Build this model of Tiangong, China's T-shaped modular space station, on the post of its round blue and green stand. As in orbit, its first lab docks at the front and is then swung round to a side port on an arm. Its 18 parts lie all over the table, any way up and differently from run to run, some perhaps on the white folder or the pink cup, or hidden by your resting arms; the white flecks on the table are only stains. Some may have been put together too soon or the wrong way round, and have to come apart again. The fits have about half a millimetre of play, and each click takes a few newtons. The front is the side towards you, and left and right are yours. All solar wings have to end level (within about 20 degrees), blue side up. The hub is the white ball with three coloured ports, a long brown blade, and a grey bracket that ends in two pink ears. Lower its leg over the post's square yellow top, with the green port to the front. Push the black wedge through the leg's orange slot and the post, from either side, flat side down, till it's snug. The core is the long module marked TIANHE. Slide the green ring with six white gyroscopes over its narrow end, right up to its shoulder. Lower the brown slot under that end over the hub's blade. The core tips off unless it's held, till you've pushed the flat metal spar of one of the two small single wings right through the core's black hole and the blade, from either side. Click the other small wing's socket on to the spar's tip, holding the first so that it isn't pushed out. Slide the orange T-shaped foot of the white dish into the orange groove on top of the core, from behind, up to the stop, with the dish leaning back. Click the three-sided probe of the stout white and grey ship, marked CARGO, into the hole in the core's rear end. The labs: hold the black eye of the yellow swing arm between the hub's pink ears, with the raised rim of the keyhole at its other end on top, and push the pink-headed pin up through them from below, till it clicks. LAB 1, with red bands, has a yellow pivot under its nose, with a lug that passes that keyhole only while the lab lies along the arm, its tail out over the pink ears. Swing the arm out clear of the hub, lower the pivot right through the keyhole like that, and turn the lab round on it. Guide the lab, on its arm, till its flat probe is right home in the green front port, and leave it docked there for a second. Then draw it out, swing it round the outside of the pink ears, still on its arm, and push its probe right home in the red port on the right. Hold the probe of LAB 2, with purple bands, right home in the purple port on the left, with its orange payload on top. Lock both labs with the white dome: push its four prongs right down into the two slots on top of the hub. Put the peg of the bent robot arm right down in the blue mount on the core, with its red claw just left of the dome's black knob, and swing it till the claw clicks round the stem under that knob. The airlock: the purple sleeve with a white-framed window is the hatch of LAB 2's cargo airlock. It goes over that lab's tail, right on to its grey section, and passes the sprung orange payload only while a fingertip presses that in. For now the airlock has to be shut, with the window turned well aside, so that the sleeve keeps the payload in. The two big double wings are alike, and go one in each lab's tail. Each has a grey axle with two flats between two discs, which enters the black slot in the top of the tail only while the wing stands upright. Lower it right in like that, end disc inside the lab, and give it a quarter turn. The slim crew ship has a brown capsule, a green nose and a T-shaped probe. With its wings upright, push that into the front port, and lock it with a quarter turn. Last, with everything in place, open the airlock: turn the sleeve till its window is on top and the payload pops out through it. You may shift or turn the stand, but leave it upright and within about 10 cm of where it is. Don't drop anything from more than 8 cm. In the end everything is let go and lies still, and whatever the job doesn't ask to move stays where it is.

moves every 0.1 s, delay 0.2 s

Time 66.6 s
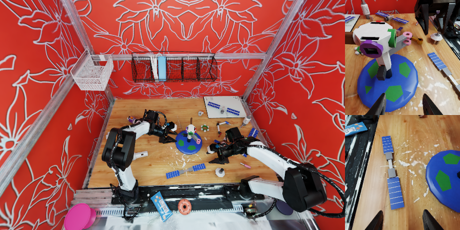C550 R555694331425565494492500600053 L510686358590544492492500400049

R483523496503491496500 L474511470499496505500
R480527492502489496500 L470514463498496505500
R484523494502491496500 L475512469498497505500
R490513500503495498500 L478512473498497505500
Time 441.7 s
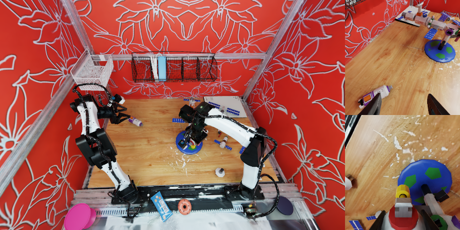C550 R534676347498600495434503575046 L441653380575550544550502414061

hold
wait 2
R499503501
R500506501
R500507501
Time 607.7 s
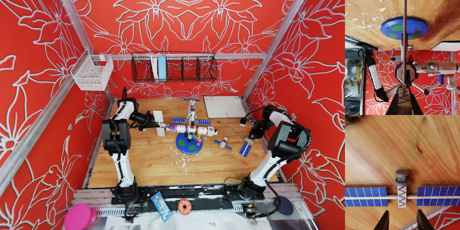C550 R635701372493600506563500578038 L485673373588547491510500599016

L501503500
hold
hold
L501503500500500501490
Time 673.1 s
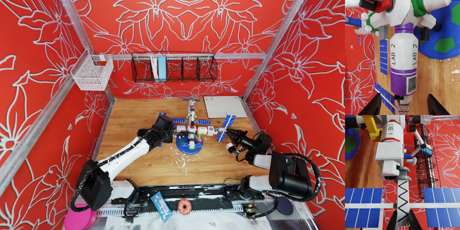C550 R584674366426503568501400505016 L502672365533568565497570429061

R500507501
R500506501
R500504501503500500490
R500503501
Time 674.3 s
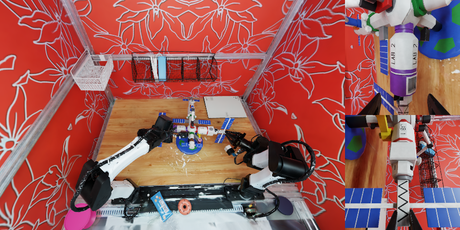C550 R584679366427502568500400503016 L502672365533568565497570429061

R501503500497501502490
R500502500
R500502500
hold
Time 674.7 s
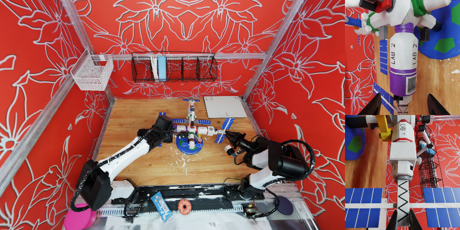C550 R584679366427502568501400504016 L502672365533568565497570429061

hold
hold
R499502499500499500490
R499502499501499499490
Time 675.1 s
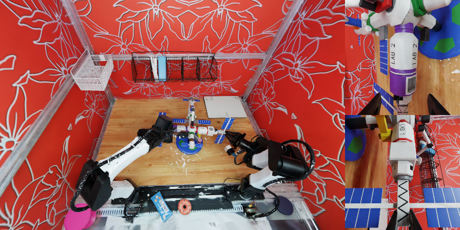C550 R584679366427502568502400505016 L502672365533568565497570429061

R499502499500499500490
R499502499498499500490
R499502499496499500490
R500502499495499500490
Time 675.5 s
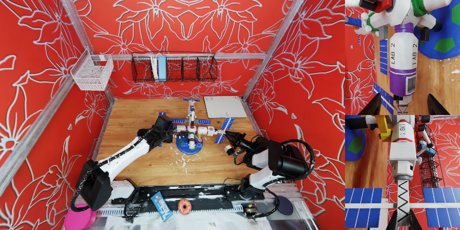C550 R584679366427502568502400505016 L502672365533568565497570429061

R500501500495499500490
R500501501494499500490
R500501502494499500490
R499500501494499500490
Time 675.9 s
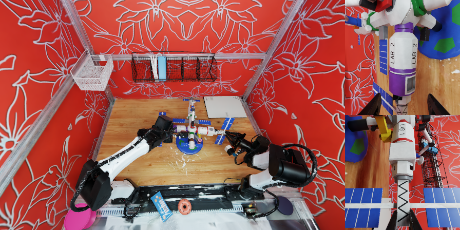C550 R584680366427505568503401510016 L502672365533568565497570429061

R499500501493499500490
R499500501493499500490
R499500501493498500490
R499500502493498500490
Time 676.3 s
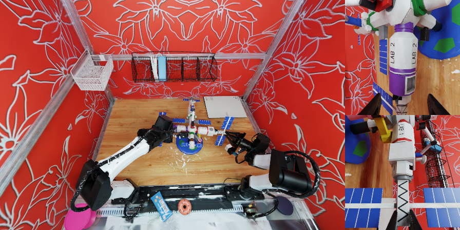C550 R584680365427509568504401517016 L502672365533568565497570429061

R499500501493498500490
R499500501493498500490
R499500500492499500490
R499500500491499500490
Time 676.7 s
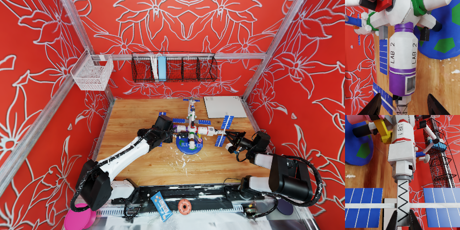C550 R584680366426513566504403524016 L502672365533568565497570429061

R499500500490499500490
R499500501489499500490
R499500501488499500490
R499500500487499500490
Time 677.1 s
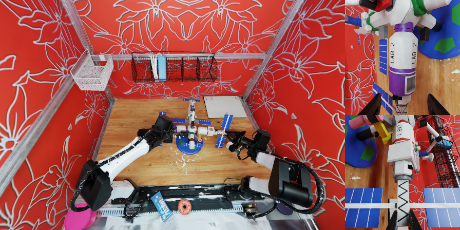C550 R584680366426519564505406533016 L502672365533568565497570429061

R499500500485500500490
R499500500484500500490
R499500500482500500490
R499500499480499500490
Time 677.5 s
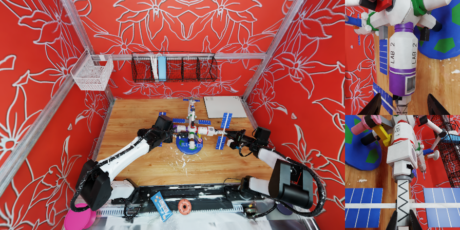C550 R584680366425526561506411546016 L502672365533568565497570429061

R499500499478499501490
R499501499477499501490
R499501498477499501490
R499501498476499501490
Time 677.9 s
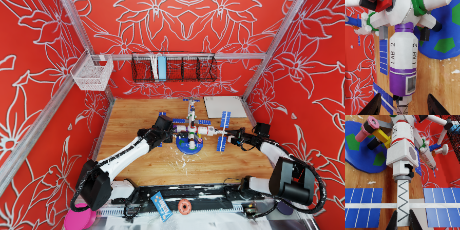C550 R584680366424537554507422563016 L502672365533568565497570429061

R499501498475499501490
R499501497475499501490
R498501497475500501490
R498501496474500501490
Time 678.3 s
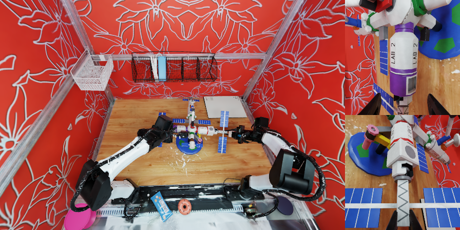C550 R584680367423547543508440579016 L502672365533568565497570429061

R498500496474499501490
R498500496473499501490
R498500496473500502490
R498499496474500501490
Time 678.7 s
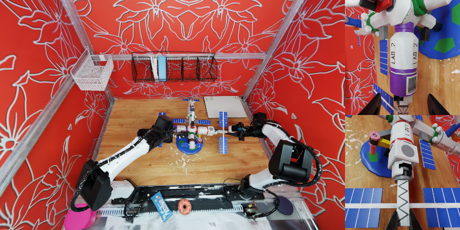C550 R584680367422555530508461592016 L502672365533568565497570429061

R499499496476500501490
R499499497477500501490
R499499497480500501490
R499499497483500501490
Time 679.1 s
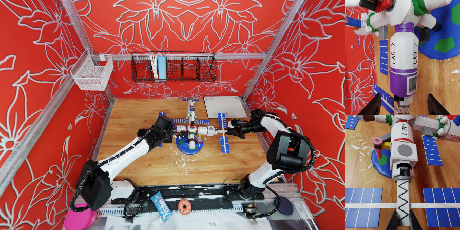C550 R584680367421559516507483598016 L502672365533568565497570429061

R499498497488500500490
R499498497493500500490
R499498498496500500490
R499498499497500500490
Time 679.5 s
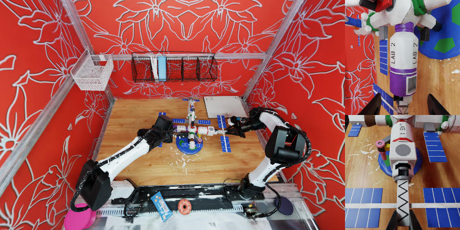C550 R585680367420560508507497600016 L502672365533568565497570429061

R499498499497500500490
R499498499
R499499499
hold
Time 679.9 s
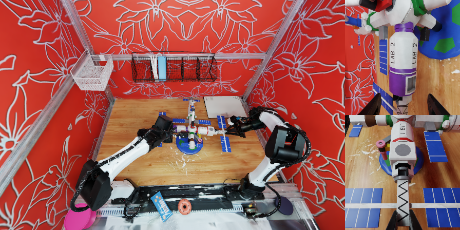C550 R585680366421561507508499600016 L502672365533568565497570429061

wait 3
R499500499
R499500498499499500490
R499500498499499500514
R499500498499499500512
R499500498500500500510
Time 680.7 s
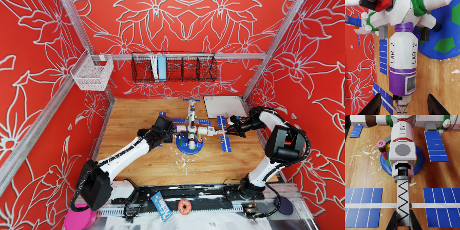C550 R584680366421561506508501600016 L502672365533568565497570429061

hold
hold
hold
hold
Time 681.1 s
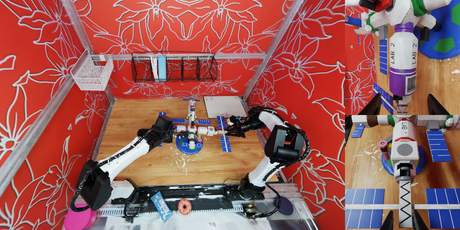C550 R584680365421561504507502600027 L502672365533568565497570429061

hold
R507495500 L502504504501499501500
R514490500 L504507507502499501500
R520482499501501500500 L506512512503498502500
R525476498501502500500 L509517516504498502500
R520475494500506501500 L509519518503498502500
R514476490499509503500 L508517519503499501500
R505474487500515504500 L508512519503499500500
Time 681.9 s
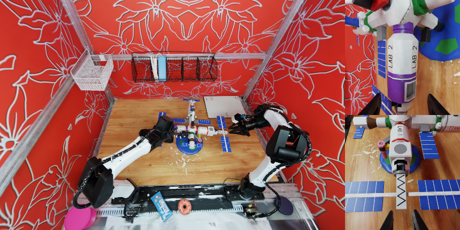C550 R590675366421561509511499599027 L503675367532568566497571429061

R500469487502519505500 L508511519503500500500
R496466489503523506500 L506508514503500500500
R497466496504525507500 L503505511
R499477502503519507500 L500502508
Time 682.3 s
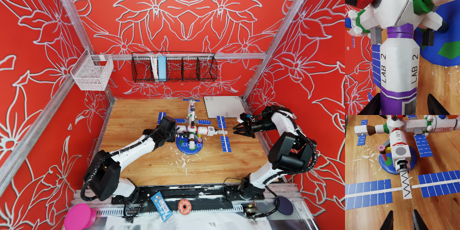C550 R592668362423561519524499597027 L506679370532567567497571430061

R500479504502518507500 L499503507
R500482505502517507500 L499504506
R500482503503517507500 L499504506
R501482504504513506500 L498504505
